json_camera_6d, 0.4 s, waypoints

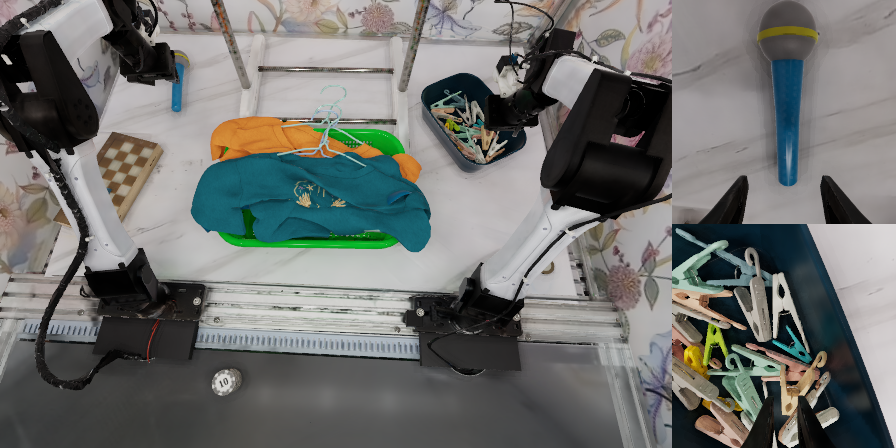R 353 -227 781, -4 2 100, 100 -3 4, 18. L -406 -341 814, -2 8 100, 100 -9 3, 55. Camera 700, 0 -38 -92
{"right": {"position": [0.353, -0.227, 0.781], "rotation": [-0.031, -0.999, 0.018, 0.999, -0.030, 0.042], "gripper": 0.018}, "left": {"position": [-0.406, -0.341, 0.814], "rotation": [-0.093, -0.993, 0.078, 0.995, -0.091, 0.029], "gripper": 0.055}}

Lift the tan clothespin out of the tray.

{"right": {"position": [0.352, -0.226, 0.789], "rotation": [-0.028, -0.999, 0.020, 0.998, -0.027, 0.060], "gripper": 0.017}, "left": {"position": [-0.408, -0.338, 0.769], "rotation": [-0.093, -0.994, 0.058, 0.995, -0.092, 0.029], "gripper": 0.056}}
